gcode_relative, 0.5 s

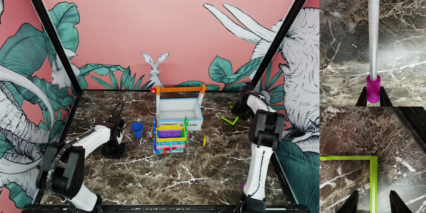R 516 -437 26, 23 -14 -96, -66 -75 -5, 47. L 239 245 56, -2 0 -100, -8 -100 0, 16. Camera -136 48 887, 64 -1 -76, 0 -100 1

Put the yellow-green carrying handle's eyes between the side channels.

T1 G91 G1 X-0.1 Y-0.1 Z0.0 A0.0 B0.0 C0.0 S45.6
T2 G91 G1 X0.0 Y0.0 Z0.0 A0.0 B0.0 C0.0 S3.7
